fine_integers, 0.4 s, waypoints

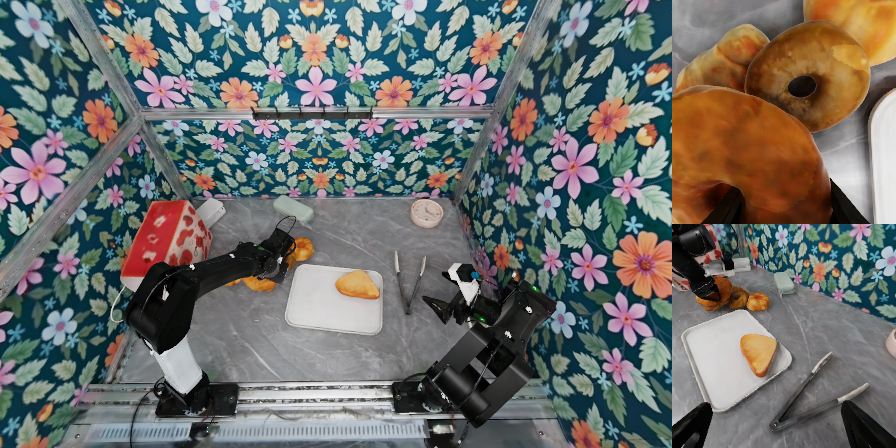R 216 -320 214, 66 67 -35, 71 -71 -1, 92. L 357 151 62, 40 13 -91, -24 -94 -25, 54. Camera -115 -55 884, 63 -1 -77, -1 -100 0
21604,-31983,21426,-20954,-8651,-14557,9178,35742,15149,6196,-28562,4256,-5748,5430

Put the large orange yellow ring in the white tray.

21607,-31975,21444,-20954,-8651,-14557,9260,34911,14300,8430,-28561,4229,-5695,4916
